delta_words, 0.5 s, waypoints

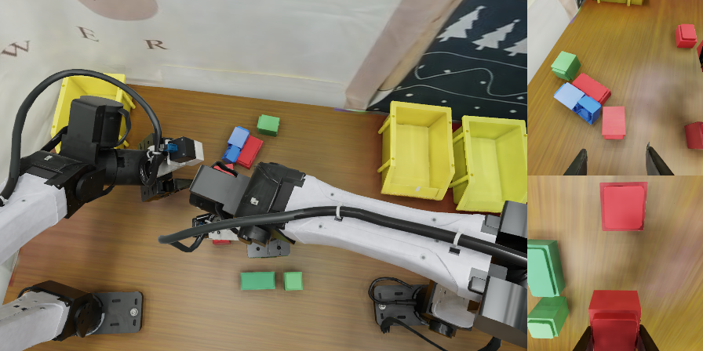R 14 647 82, 1 100 -1, -6 1 100, 32. L -114 629 189, 77 61 15, 16 5 -99, 43. Camera 728, 1 96 27, 100 -1 0

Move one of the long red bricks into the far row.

R left 18 down 24 near 2 cw 2 close 32 L right 31 down 20 away 13 tipnear 2 tipright 8 open 1
